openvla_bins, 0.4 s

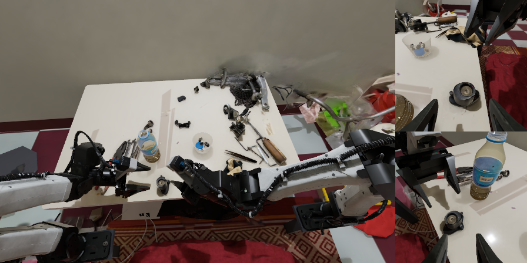R -63 141 596, -76 -8 65, 48 -74 48, 33. L -167 152 636, 94 11 32, 11 80 -59, 63. Camera 691, 0 -56 -83

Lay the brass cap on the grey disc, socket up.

128 128 128 128 128 128 90 128 129 128 127 127 128 173
